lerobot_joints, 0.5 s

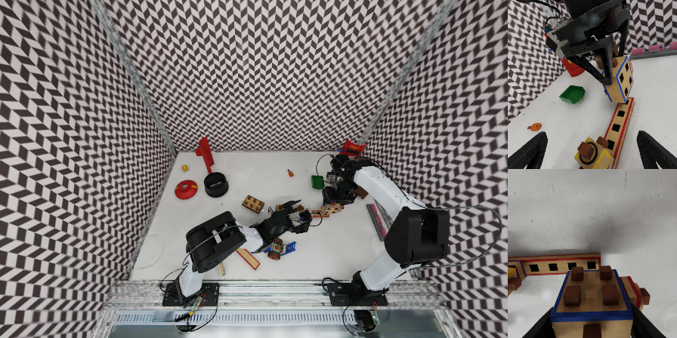R joints 6 100 82 -72 0 5, 315 -271 110, -1 1 -100, 1 -100 -1, 64. L joints -59 116 49 59 -3 24, 280 -139 115, 56 -82 -15, -79 -47 -39, 85. Camera -44 66 797, 63 1 -78, 0 -100 -1
{"right_j1.pos": 5.5, "right_j2.pos": 100.4, "right_j3.pos": 82.5, "right_j4.pos": -71.9, "right_j5.pos": -0.3, "right_j6.pos": 5.3, "right_grip.pos": 70, "left_j1.pos": -59.3, "left_j2.pos": 115.6, "left_j3.pos": 49.0, "left_j4.pos": 58.5, "left_j5.pos": -3.2, "left_j6.pos": 23.6, "left_grip.pos": 93}

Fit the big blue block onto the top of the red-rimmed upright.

{"right_j1.pos": 5.9, "right_j2.pos": 100.8, "right_j3.pos": 80.2, "right_j4.pos": -69.2, "right_j5.pos": -0.2, "right_j6.pos": 4.9, "right_grip.pos": 25, "left_j1.pos": -59.3, "left_j2.pos": 115.6, "left_j3.pos": 49.0, "left_j4.pos": 58.5, "left_j5.pos": -3.2, "left_j6.pos": 23.5, "left_grip.pos": 93}
